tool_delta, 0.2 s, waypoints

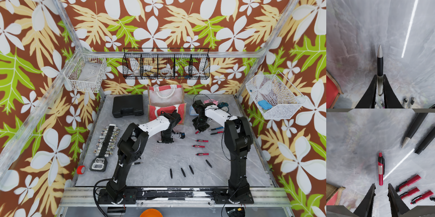R 242 866 496, 0 100 -1, 59 -1 -81, 29. L 20 868 415, -1 100 -1, 0 -1 -100, 10. Camera 901, 0 78 62, 100 0 0

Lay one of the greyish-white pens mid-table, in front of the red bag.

R500500500500500500501 L501503502500500500490
